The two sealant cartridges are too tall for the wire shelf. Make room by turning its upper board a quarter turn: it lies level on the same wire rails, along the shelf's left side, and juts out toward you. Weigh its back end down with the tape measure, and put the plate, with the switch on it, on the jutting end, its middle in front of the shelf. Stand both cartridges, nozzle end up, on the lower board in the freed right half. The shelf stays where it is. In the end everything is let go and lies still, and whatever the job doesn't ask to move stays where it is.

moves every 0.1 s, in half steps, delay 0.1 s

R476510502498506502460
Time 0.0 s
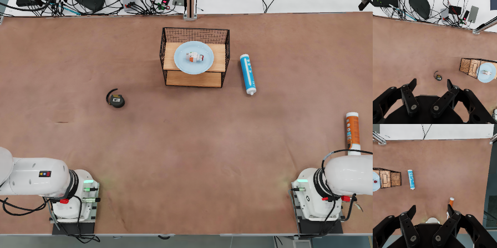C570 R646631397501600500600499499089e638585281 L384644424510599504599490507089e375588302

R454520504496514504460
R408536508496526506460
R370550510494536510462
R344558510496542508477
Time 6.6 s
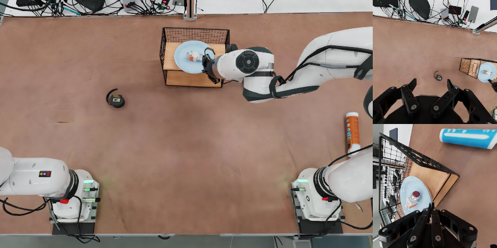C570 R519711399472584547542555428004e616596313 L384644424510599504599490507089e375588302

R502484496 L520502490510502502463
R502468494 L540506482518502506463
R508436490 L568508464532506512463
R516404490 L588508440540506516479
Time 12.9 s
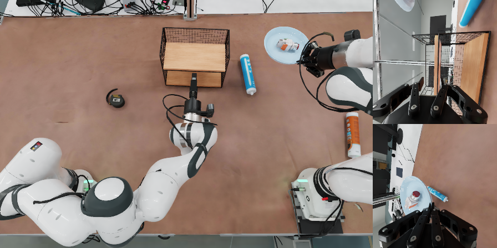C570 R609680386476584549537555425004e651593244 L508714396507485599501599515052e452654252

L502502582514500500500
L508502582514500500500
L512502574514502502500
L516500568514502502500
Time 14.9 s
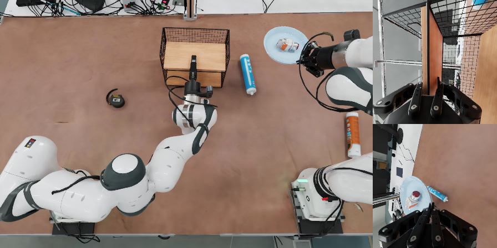C570 R609680386476584549537555425004e651592244 L508714420506474596501596526034e456666269

L500492498
L500492500
L498494500
L498496490
L498496480
L496496470e498478484
L496498462e496474478
L494500454
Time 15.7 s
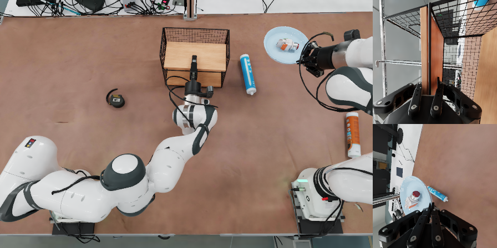C570 R609680386476584549537555425004e651592244 L509713419506472596501596528034e456666269

L492502450
L490498446
L488498446
L486500446494498498500
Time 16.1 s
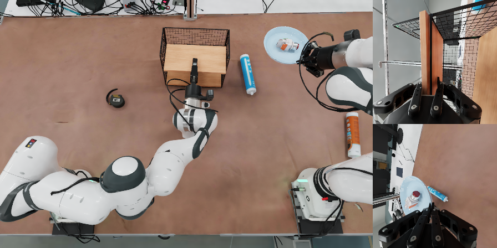C570 R609680386476584549537555425004e651592244 L510714415507471595501596529034e456665267

L484500446494496498500
L484500456494496498500
L482500466494496498500
L482500476494496498500
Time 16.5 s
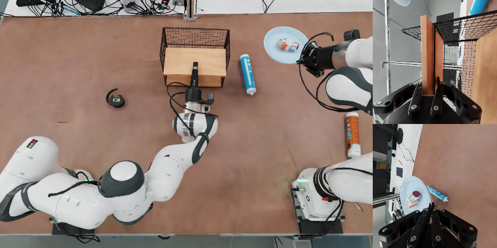C570 R609680386476584549537555425004e651592244 L510714410508471595501596529034e455664264

L482502482494494498500
L482508482488494498500
L482514482480494498500
L482520480472494500500
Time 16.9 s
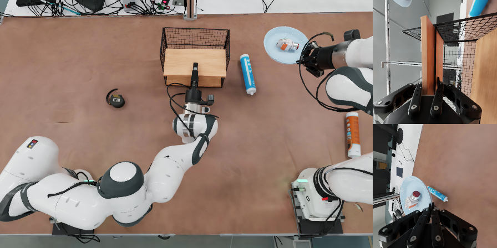C570 R609680386476584549537555425004e651592244 L510714409508471596501596529034e455663263

L482526482466496502500
L482532478464496504500
L484534472462496504500
L484534466466498506500
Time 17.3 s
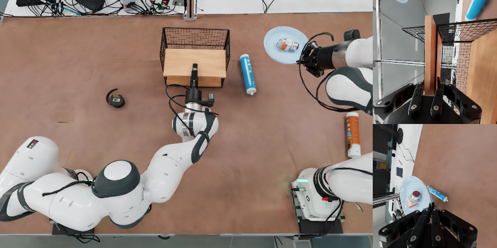C570 R609680386476584549537555425004e651592244 L509715408506481598503598519034e455657262

L486532458470498506500
L488530452474500506500
L488528448478500506500
L490526458482500506500
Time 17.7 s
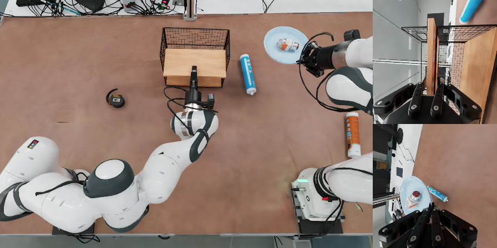C570 R609680386476584549537555425004e651592244 L509716405506491599503600509034e453650261

L490524468486500506500
L492524478488500506500
L492524486488500506500
L494524488488500506500
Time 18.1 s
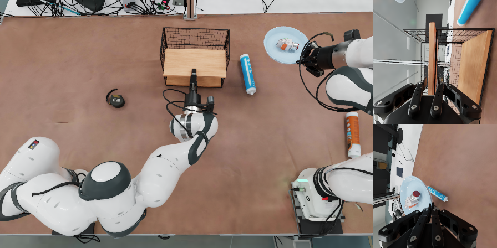C570 R609680386476584549537555425004e651592244 L508716402506493600502600507034e452647259

L494522488488500506500
L496518488490500504500
L498510490494500502500
L498504494
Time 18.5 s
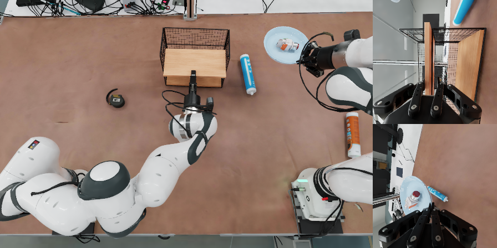C570 R609680386476584549537555425004e651592244 L507719401506497600500600503034e452646259

hold
hold
hold
hold
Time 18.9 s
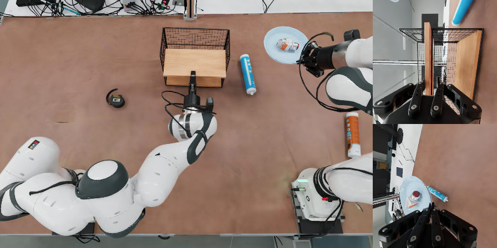C570 R609680386476584549537555425004e651592244 L507719400506499600500600501034e452645259

hold
L502490500500500500466
L500478500498500500466
L500478500498500500467
L498492500494500500482
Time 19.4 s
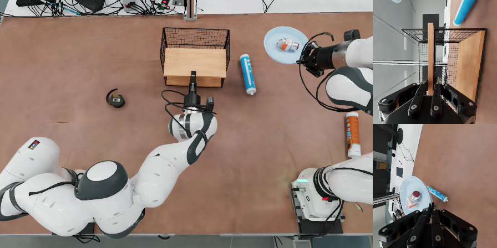C570 R609680386476584549537555425004e651592244 L507717400506498600500600502016e451644259

L500498502496500500487
L500498502498500500487
L500498502500500500487
hold
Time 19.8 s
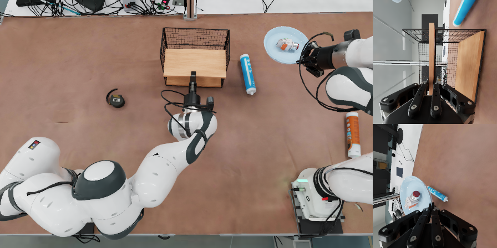C570 R609680386476584549537555425004e651592244 L507716400506500600500600500013e451642258

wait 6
L496488484
L494478466500504500490
L492476430
L490476398
L492474372
L490474362
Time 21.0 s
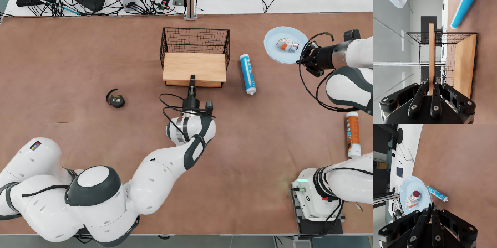C570 R609680386476584549537555425004e651592244 L507716392508502600499600498013e448639253

L486474360504498496490
L480474366504494496490
L480448384504494496490e436450432
L482422400504494496490e430438444
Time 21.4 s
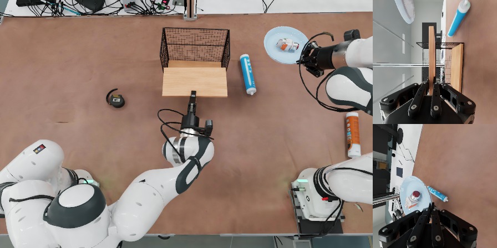C570 R609680386476584549537555425004e651592244 L507715372512502599499600498013e441633242

L484378436506498496490
L486346466506498496490
L486332502504502496490
L492330526502508498490
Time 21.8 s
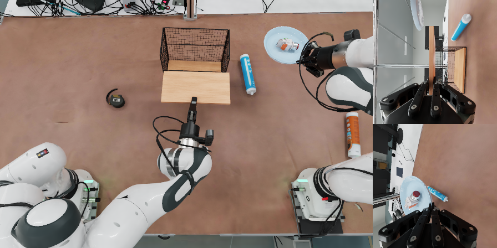C570 R609680386476584549537555425004e651592244 L508702361515500599499600500013e431624236

L494374562500514498490
L498418590498520498490
L502456608500522496490
L508474616504522494490e548518542
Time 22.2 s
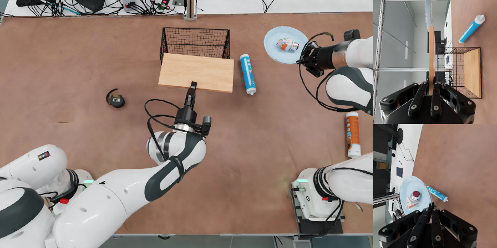C570 R609680386476584549537555425004e651592244 L507685369524503597497600498013e424612241

L518480618506522494490e562532546
L530478616508522492490
L542472616510524492490
L550472616512526492490
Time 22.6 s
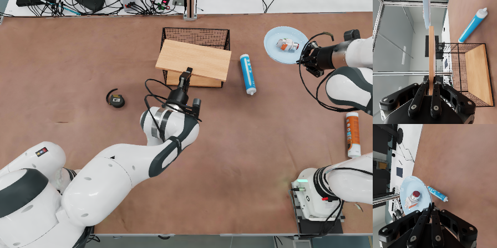C570 R609680386476584549537555425004e651592244 L503686386534506594497600495013e429611250

L554476618512528492490
L554480620510528492490
L554480622512528490490
L556482622512528490490
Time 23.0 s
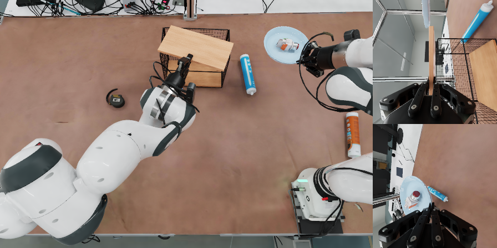C570 R609680386476584549537555425004e651592244 L504687402546506589496600495013e434612262

L554492598510524490490
L552502574510518490490
L552510544510514490490
L556514520510512490490
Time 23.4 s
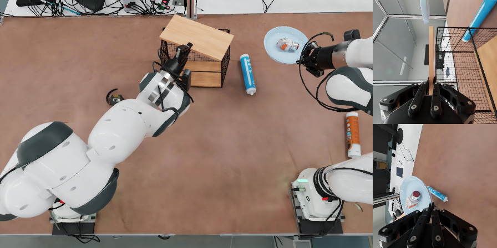C570 R609680386476584549537555425004e651592244 L504689416553505585497600496013e438614274

L556512508508510492490
L550508504508510494490
L544504506506508494490
L540500506504506494490
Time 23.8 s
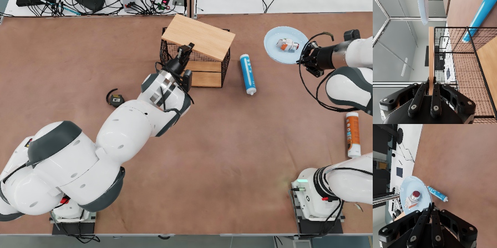C570 R609680386476584549537555425004e651592244 L506691417554503584497600498013e440617276

L538498506504506492490
L538498506504506492490
L538498506504506492490
L534498508504506494490
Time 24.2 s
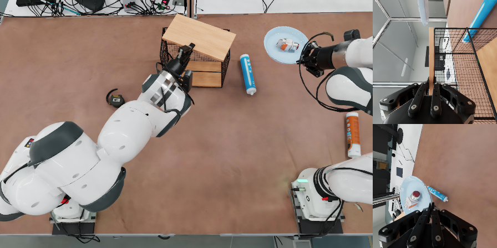C570 R609680386476584549537555425004e651592244 L508691417555503583498600498013e441618276

L524498508504504496490
L512498508
L502498506
L496498504
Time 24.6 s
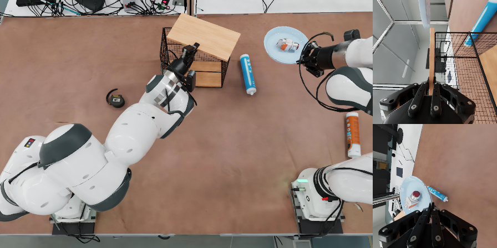C570 R609680386476584549537555425004e651592244 L512691418558500582500600500013e443622276

L494498500
L492498500
L492498500
L492498500
L492498500
L492498500
L492498500
L492498500
L492498500
L492498500
L492498498
L494498498
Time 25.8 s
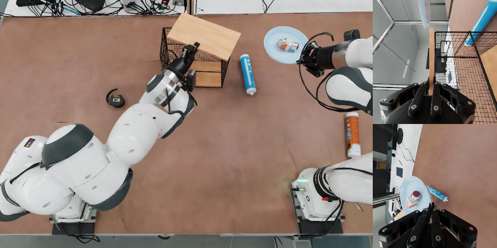C570 R609680386476584549537555425004e651592244 L512691418558500582500600500013e444622276

L496498496500498500540
L496498496500498500540
L498498496500498500540
L502498496500500498532
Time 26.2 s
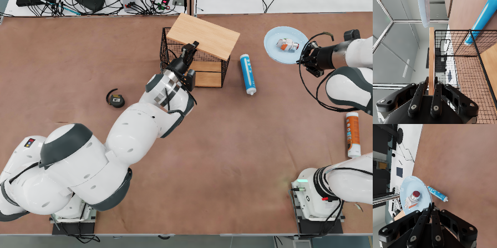C570 R609680386476584549537555425004e651592244 L511691419557500583500600500029e444622276

L504498496500502498520
L506500494500502498507
L506502494
L506502496
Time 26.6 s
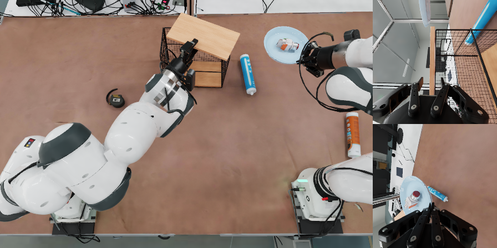C570 R609680386476584549537555425004e651592244 L511691419556500583500600500055e443621276

L504502496
L504500498
hold
hold
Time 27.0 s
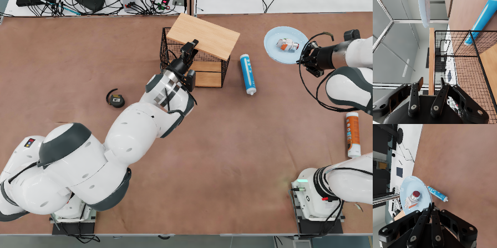C570 R609680386476584549537555425004e651592244 L511691418556500583500600500055e443621276

hold
L504500498500492500500
L506500498500484500500
L510502494500476502500
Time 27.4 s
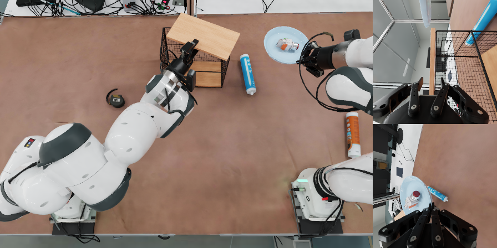C570 R609680386476584549537555425004e651592244 L511690418555499583502600500055e443621276

L518504494500472504500
L524502496500470506500
L528502500500470506500
L528504504502472508500
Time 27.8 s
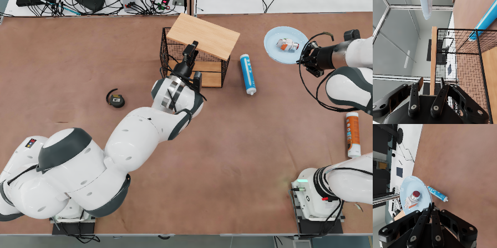C570 R609680386476584549537555425004e651592244 L511690416541499591503600499055e443622273

L530506506502472508500
L530508506502474508500
L532508506502476508500
L534508504502476506500
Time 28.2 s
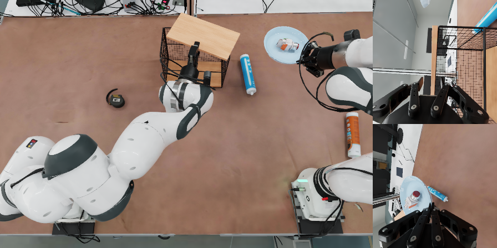C570 R609680386476584549537555425004e651592244 L512690415524501597503600499055e445625270

L534508504502476506500
L536506502504474506500
L538506502504470506500
L538508506504464506500
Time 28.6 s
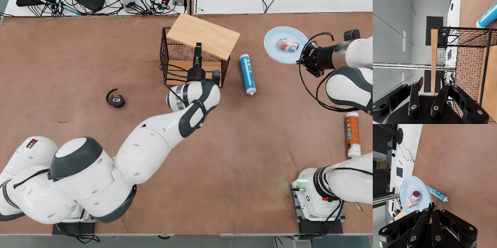C570 R609680386476584549537555425004e651592244 L513690413508502600502600498055e446627270

L540510510504462506500
L544508512504458504500
L548510514504454504500
L550510514504458504500
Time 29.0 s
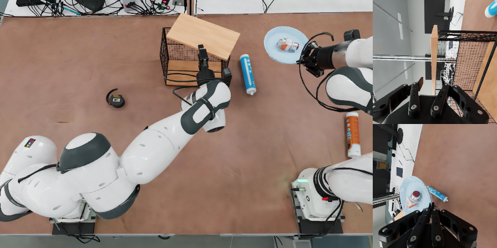C570 R609680386476584549537555425004e651592244 L514689411484502599502600498055e449631273

L552512516504462504500
L548514520504478504500
L540514522504490504500
L534512522
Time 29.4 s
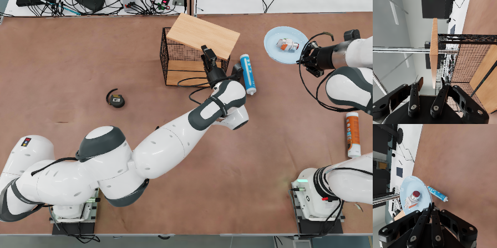C570 R609680386476584549537555425004e651592244 L517689410465502593501600498055e452640280

L526508518
L524502516504502502460
L522500514502502502460
L522500514502502500460
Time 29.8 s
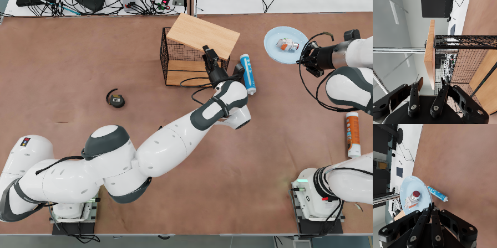C570 R609680386476584549537555425004e651592244 L518691411464501593500600499047e453644282

L518500510502502500460
L516498504502502500476
L512498500502502500485
L508498498502502500487
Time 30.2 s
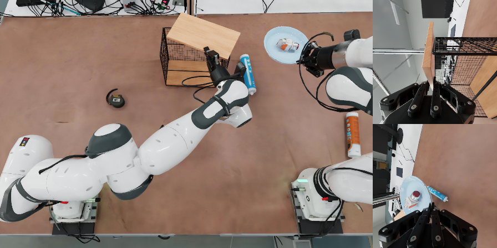C570 R609680386476584549537555425004e651592244 L520691413464500593500600500013e454647284

L504498498500502500487
L502498498500502500487
hold
hold
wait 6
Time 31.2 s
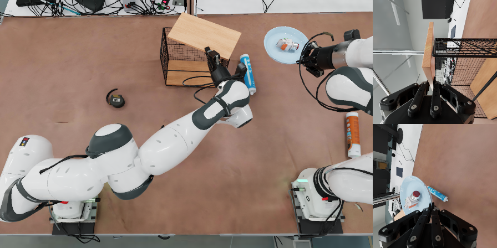C570 R609680386476584549537555425004e651592244 L521691413464500593500600500013e454647284

hold
L494498500
L494498500
L494498500
L494498500
L494498500
L496480498
L498460494500500500490
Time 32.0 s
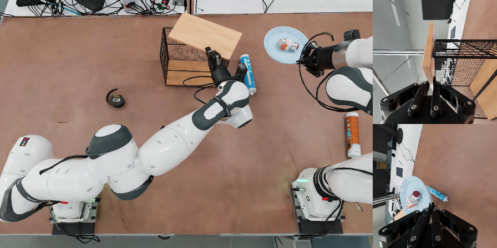C570 R609680386476584549537555425004e651592244 L521691413465500594499600500013e454647283

L488454484500514500490
L478448474500528500490
L458454460502546500490
L436468444500556498490
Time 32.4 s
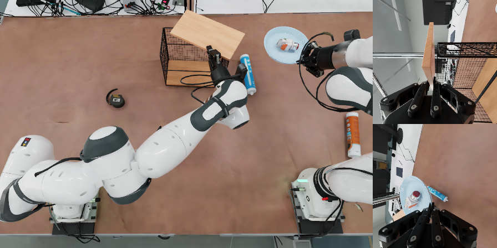C570 R609680386476584549537555425004e651592244 L523687412474499597499600500013e452641279

L418484432498562498490
L408496426494564498490e426402376
L410498426494564498490e432430386
L422490432498562498490
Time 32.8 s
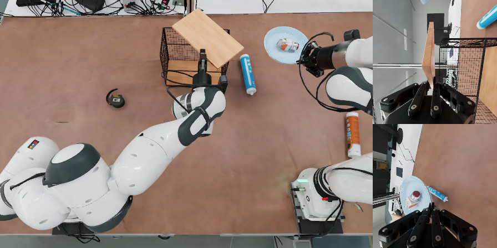C570 R609680386476584549537555425004e651592244 L514686405509500600499600500013e444625263

L450482450502544496490
L466478452504546494490
L476474452506556494490
L474468448506566492490
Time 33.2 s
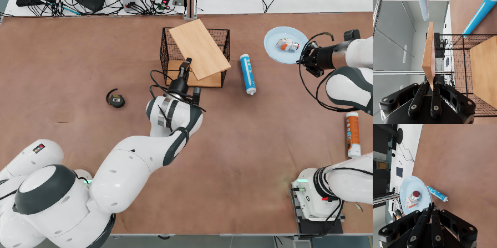C570 R609680386476584549537555425004e651592244 L502688396534504594497600497013e436618253

L464468442504570490490
L464486442502566490490
L466504444500558488490
L478530462500540488490
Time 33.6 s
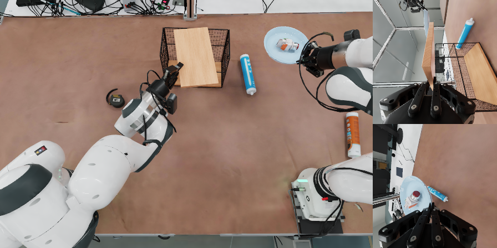C570 R609680386476584549537555425004e651592244 L493689390562504579495600499013e431613251

L492546476504528488490e588688400
L504562486510524494490e598704412
L510576496514520498490
L504574512516514498490
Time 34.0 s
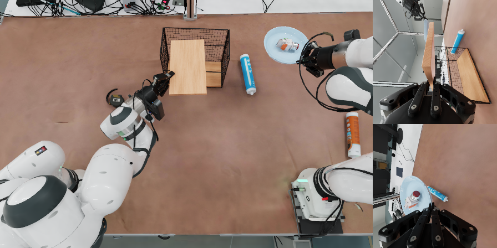C570 R609680386476584549537555425004e651592244 L485699386569505572499600494013e435621247

L494568526514510496490
L486546538510508494490e558620516
L486524546508506492490e548594528
L488508546508506490490
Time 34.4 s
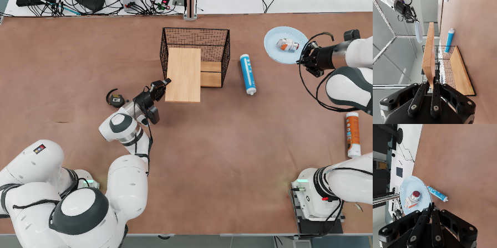C570 R609680386476584549537555425004e651592244 L480712387571505570496600497013e444639244

L492500544508506488490
L506496532506508488490
L516494522506508490490
L524492514506506490490
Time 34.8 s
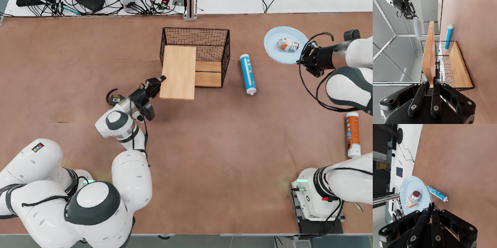C570 R609680386476584549537555425004e651592244 L475714392571504570496600498013e448644248

L526490510506506492490
L526490508504506492490
L526490508504506492490
L524492508504506492490
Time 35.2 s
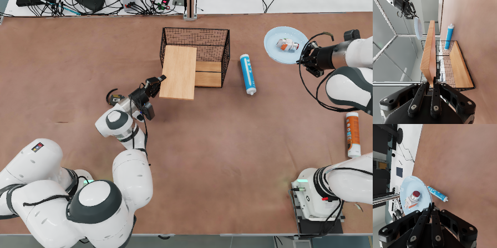C570 R609680386476584549537555425004e651592244 L475714393571503570497600498013e448645248

L516496508504504494490
L508500506
L502502504
hold
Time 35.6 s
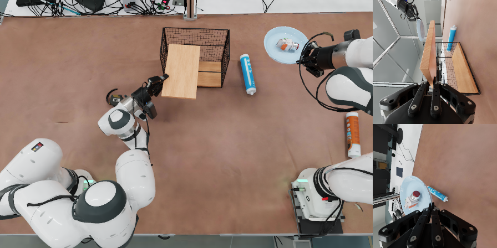C570 R609680386476584549537555425004e651592244 L478713394573500568500600500013e449649249

L498496498
L498494496
L498494496
L498494496
L494496502500496500490
L488496510500494500490
L488498514500494500490
